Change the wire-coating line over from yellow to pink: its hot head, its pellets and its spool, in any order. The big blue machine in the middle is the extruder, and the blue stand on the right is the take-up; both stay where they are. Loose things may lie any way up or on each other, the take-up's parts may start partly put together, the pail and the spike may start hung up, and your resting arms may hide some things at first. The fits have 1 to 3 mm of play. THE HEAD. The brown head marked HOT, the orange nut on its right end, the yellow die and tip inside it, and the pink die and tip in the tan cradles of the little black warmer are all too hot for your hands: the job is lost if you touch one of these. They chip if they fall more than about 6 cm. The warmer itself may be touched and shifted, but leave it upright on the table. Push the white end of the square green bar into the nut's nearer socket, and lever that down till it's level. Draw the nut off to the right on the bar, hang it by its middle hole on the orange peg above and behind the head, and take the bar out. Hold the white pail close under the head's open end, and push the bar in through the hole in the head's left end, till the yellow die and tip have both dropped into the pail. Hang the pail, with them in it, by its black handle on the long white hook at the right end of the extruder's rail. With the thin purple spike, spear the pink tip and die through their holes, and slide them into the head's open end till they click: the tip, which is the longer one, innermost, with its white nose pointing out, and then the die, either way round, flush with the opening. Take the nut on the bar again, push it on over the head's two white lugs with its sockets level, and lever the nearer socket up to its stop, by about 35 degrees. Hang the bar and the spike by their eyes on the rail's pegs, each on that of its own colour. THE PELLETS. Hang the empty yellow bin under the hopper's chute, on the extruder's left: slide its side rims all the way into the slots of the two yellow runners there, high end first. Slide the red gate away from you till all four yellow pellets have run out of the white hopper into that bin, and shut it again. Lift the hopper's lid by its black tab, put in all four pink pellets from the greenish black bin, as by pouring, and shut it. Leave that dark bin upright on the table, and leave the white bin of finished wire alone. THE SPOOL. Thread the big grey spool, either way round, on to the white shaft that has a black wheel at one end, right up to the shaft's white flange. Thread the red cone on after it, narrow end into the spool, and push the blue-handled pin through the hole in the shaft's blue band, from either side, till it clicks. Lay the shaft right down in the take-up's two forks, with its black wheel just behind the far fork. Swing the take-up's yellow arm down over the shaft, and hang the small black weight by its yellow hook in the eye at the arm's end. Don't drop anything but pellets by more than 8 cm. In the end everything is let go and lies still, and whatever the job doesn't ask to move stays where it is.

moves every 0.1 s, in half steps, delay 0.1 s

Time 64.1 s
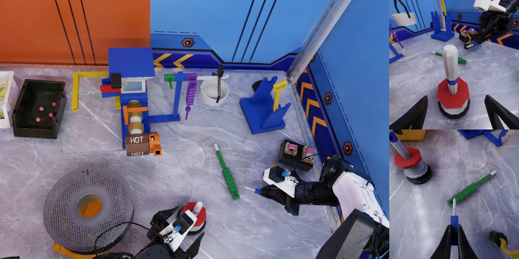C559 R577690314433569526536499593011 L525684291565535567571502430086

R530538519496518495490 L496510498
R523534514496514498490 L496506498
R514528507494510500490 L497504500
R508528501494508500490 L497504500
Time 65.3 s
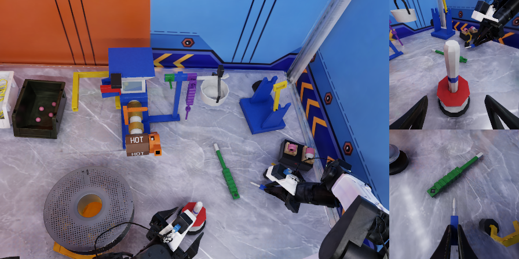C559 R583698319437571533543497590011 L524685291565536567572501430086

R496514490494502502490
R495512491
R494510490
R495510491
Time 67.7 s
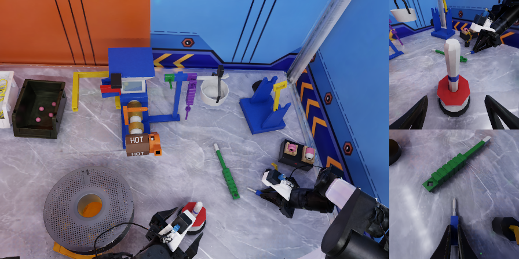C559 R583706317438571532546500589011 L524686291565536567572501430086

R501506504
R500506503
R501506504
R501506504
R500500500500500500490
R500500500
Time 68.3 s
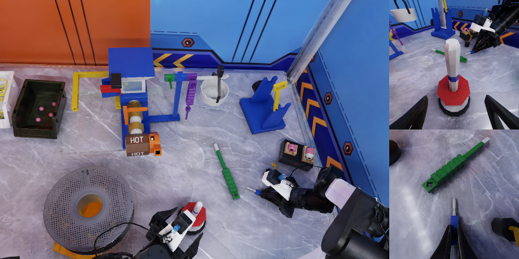C559 R582706317437571533546500589011 L524686291565536567572501430086

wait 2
R500500500500500500524
R500500500500500500524
R500500500500500500519
R499496498
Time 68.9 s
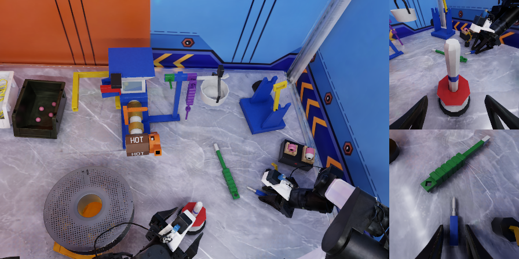C559 R583707317438571533546499589033 L524686291565536567572501430086

R499494498
R499494498
R497496500
R496494498
R499496498
R499496498
R498496501
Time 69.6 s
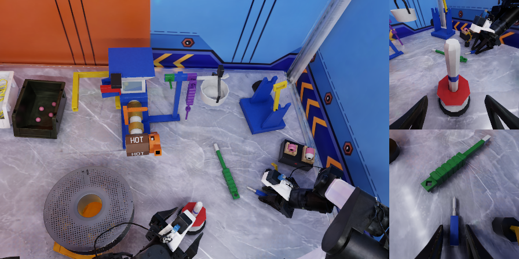C559 R582707317437571532546500589033 L524686291565536567572501430086

R498496501
R500496503
R500496503
R500496503
R500496503
R500496503
R500496503
R500496503
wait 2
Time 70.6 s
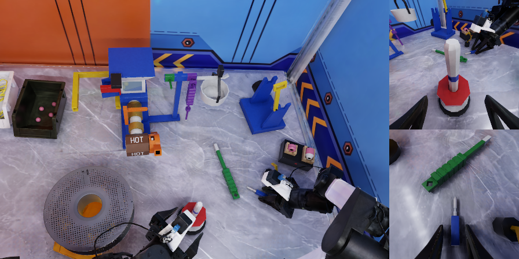C559 R582707317437571532546500589033 L524686291565536567572501430086

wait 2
L503510513501498502500
L504518523501496502500
L508526528
L509530529500496503500
L515520524
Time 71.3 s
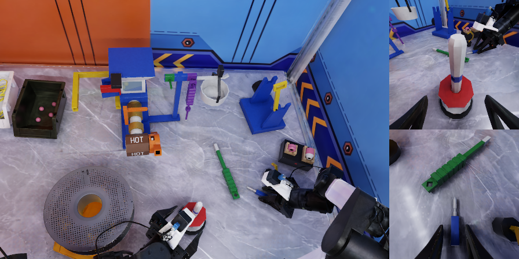C559 R582707317437571532546500589033 L523689294563537568573501432086

L523508520
L527502519
L527502519
L524506519
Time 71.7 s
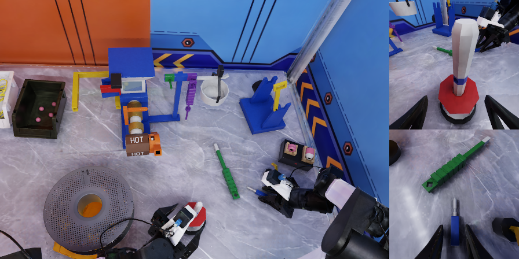C559 R582706317437571532546500589033 L525690295563537568573501432086

L524506516
L520504514
L515502511
L512500511
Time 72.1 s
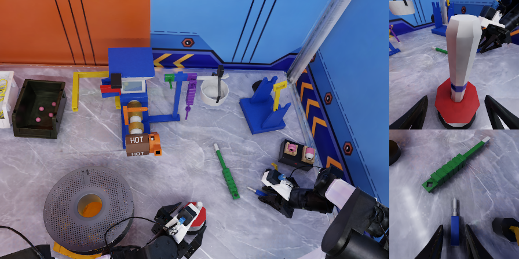C559 R582706317437571532546500589033 L527691296563537568573500432086

L511500509
L511502509
L511502509
L509502508
L504502505
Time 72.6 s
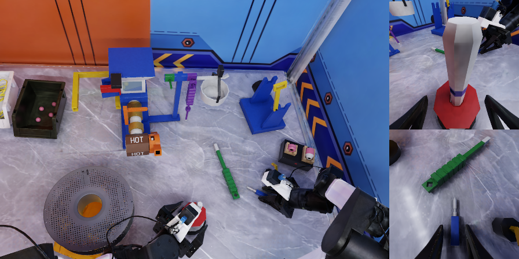C559 R582706317437571532546500589033 L528691297563537568573501432086

hold
hold
hold
L500500500500500500465
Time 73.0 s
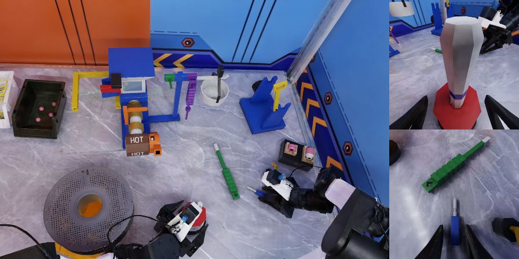C559 R582706317437571532546500589033 L528691297563537568573501432086

L500500500500500500465
L500500500500500500482
L500500500500500500488
L500500500500500500488
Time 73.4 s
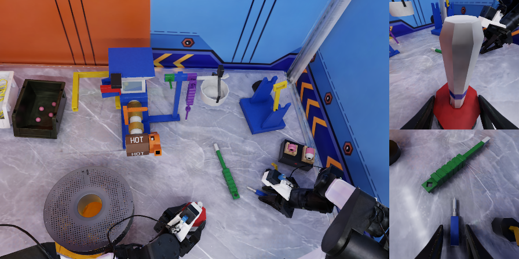C559 R582706317437571532546500589033 L528691297563537568573501432064

L500500500500500500488
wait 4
L500492500
L500484500
L500474500
L500464500
L499446498
L497430500
L497422500
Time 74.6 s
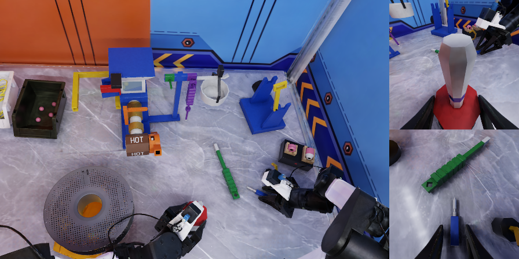C559 R582706317437571532546500589033 L529687298563537568573502432064

L496426498
L493432498
L492436497
L490436495
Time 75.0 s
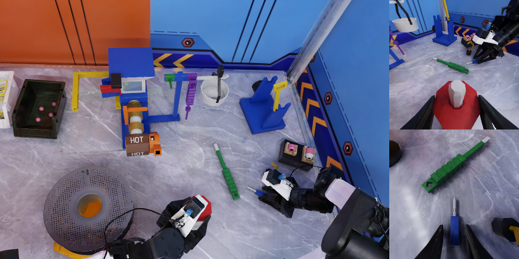C559 R582706317437571532546500589033 L530677298564536568573501432064

L490436495
L489434496
L489434496
L489432496
